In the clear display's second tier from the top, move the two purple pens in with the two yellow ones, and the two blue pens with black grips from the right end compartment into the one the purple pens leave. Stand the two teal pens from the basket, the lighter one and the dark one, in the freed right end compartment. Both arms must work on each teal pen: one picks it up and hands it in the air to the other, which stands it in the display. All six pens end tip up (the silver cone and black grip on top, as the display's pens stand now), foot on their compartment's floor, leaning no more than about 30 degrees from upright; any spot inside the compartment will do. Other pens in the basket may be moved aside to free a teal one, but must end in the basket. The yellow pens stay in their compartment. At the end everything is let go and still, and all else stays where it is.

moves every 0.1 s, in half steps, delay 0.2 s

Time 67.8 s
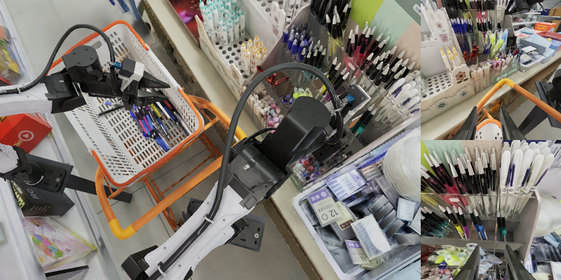C572 R552644310573549548555499416029 L461668336597521491491498400028

hold
hold
hold
hold
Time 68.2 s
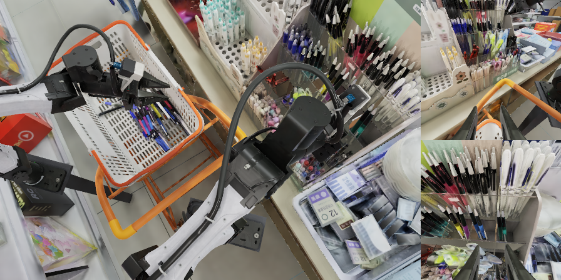C572 R552644310573549547555499416029 L461668336597521491491498400028

hold
hold
hold
hold
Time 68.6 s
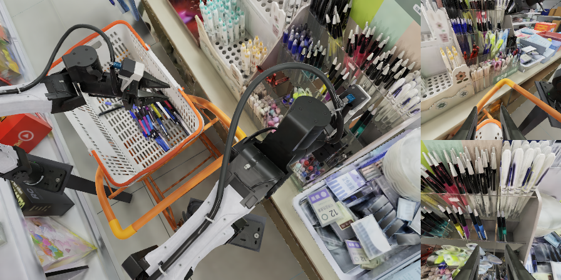C572 R552644310573549547555499416029 L461668336597521491491498400028

hold
hold
hold
hold
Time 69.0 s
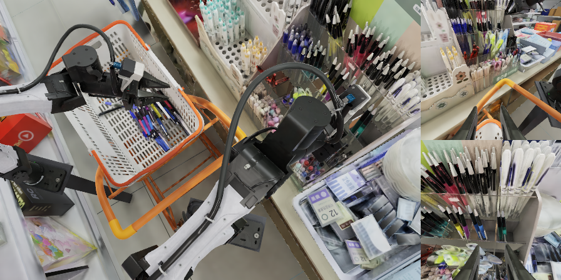C572 R552644310573549547555499416029 L461668336597521491491498400028

done
